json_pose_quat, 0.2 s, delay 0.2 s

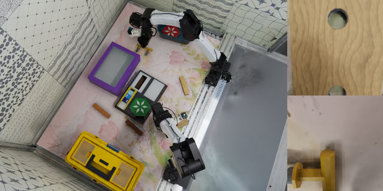R 478 -272 21, 1 16 -99, 5 -99 -16, 24. L 119 124 17, -22 -26 -94, -76 65 0, 86. Camera 158 376 1189, 14 -28 -95, -89 -45 0
{"right": {"position": [0.478, -0.272, 0.021], "rotation": [0.080, -0.996, -0.025, -0.005], "gripper": 0.024}, "left": {"position": [0.119, 0.124, 0.017], "rotation": [0.155, 0.410, -0.896, 0.072], "gripper": 0.086}}

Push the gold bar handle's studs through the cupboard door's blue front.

{"right": {"position": [0.475, -0.268, 0.016], "rotation": [0.079, -0.997, -0.021, -0.002], "gripper": 0.025}, "left": {"rotation": [0.155, 0.409, -0.896, 0.072], "gripper": 0.087}}
